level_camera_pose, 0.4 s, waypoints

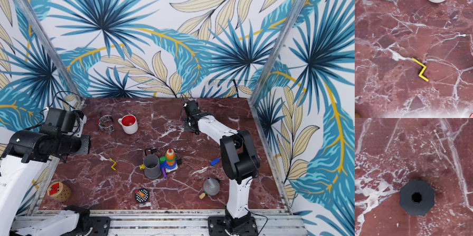R 96 790 568, 3 86 51, 100 -1 -5, 57. L -335 595 340, 0 87 50, 100 0 0, 23. Camera 883, 1 78 62, 100 -1 0
R524698392503586551600499495057 L416649335500587550600500500023

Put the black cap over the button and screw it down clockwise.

R525706396502586550600500496058
